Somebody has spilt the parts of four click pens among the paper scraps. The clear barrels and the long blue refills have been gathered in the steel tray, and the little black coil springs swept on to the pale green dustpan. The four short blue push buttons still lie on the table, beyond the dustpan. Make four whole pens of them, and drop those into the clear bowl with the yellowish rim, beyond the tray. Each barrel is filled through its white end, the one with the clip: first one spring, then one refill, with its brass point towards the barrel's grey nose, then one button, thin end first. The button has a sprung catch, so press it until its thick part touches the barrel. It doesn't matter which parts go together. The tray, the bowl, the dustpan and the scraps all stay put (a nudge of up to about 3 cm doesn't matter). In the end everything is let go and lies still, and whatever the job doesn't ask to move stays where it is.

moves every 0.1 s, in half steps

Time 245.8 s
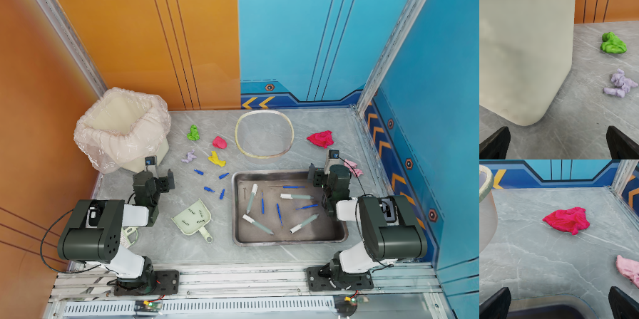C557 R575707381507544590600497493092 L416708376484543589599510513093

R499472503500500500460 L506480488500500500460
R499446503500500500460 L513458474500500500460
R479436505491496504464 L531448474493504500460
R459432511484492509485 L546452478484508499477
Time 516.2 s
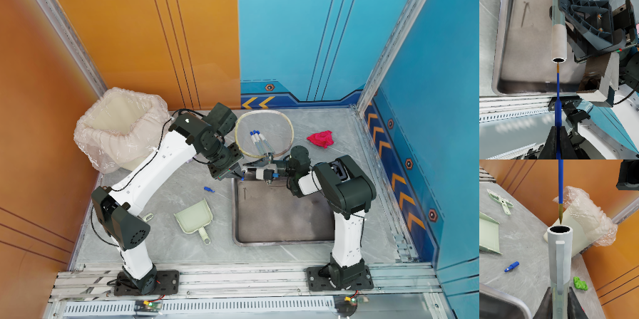C557 R499688368400500505504430571014 L499665345551586494579456543005

hold
L499502503
L499504506
L500508507
L501510509
L501512509
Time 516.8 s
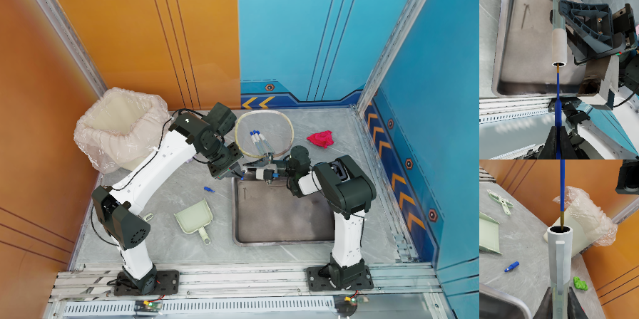C557 R499688368400500505504430571014 L499665346551586494579456543005

L502514511
L501522519
L502528528
L503532532
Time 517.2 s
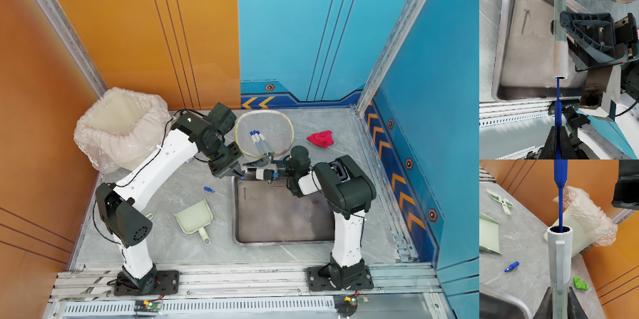C557 R499688368400500505504430571014 L499669349551586494579457543005

L503530529
L504524524
L503514515
L502512513
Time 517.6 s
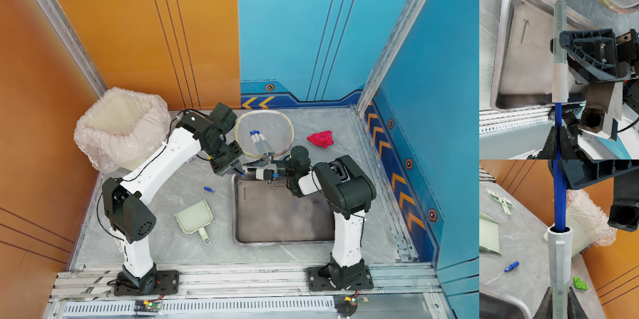C557 R499688368400500506504430571014 L499672353551586494579457543005

L502512511
L502514513
L500516514
L500516514
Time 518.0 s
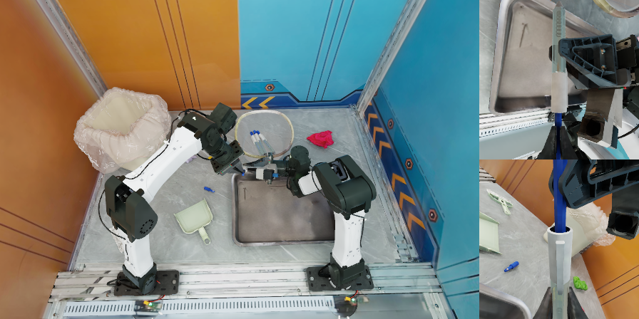C557 R499688369400500506504430571014 L499674354551586494579456543005

L501512512
L500508507
L499504503
hold
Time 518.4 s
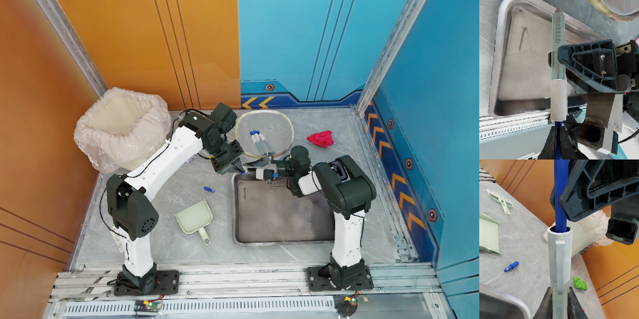C557 R499688369400500506504430571014 L499675355551586494579456543005

hold
hold
L500502500501500502526
L500502500501500502526
L500500500501500502519
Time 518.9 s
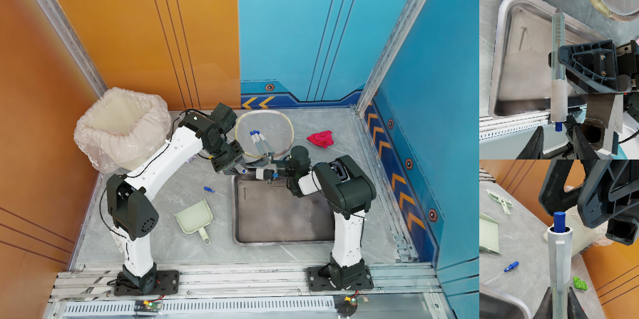C557 R499688369400500506504430571014 L499675355551586494579456543030

hold
hold
hold
hold
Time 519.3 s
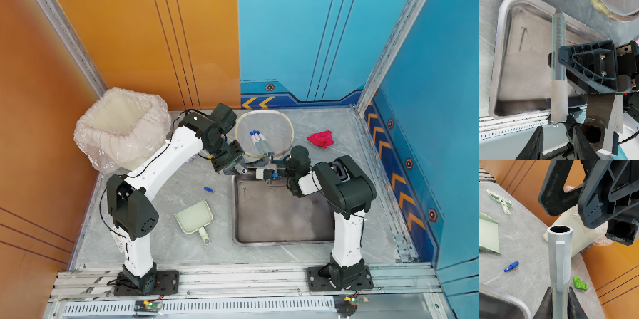C557 R499688369400500506504430571014 L499675356551586494579456543030

hold
R488500496487508502490 L488480501
R475502493475516503490 L476458500
R467502491463524503490 L461442510503492501500
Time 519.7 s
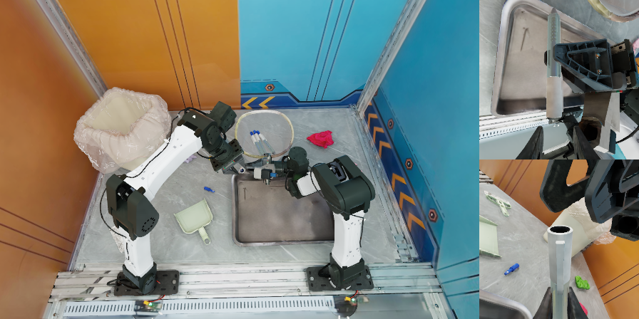C557 R496689368400501508505434575014 L498673356550586495579456542030

R468504488457530505490 L449434518506484501500
R477496494457534508490 L441456524506474505500
R482492498456538511490 L440468529507466507500
R487490499459538514490 L439486532506458508500
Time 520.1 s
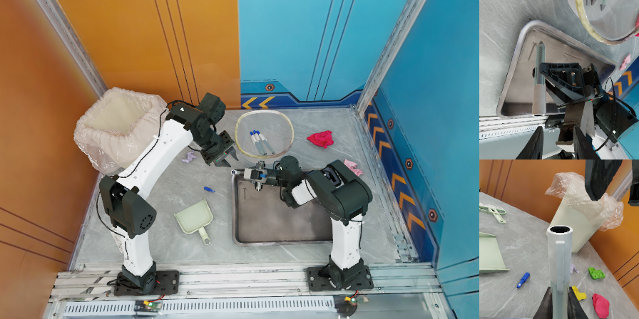C557 R491692364402504520516452586014 L490670361548588502576458550030

R492488498460540516490 L439500535504454509500
R496486498461540517490 L440522536501454512500
R501482497462538519490 L445536540499456513500
R505478504474530518490 L460524530501466509500
